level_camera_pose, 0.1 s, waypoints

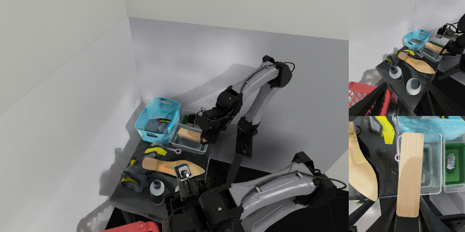R 134 709 598, -32 93 16, 36 -4 93, 39. L 14 594 312, -36 45 82, 91 -1 40, 79. Camera 821, 0 69 73, 100 0 0
R534677399468593516536496593039 L504648328464545582591499540079

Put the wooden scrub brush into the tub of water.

R532673408476597507526499597000 L504648328465545582592499540080
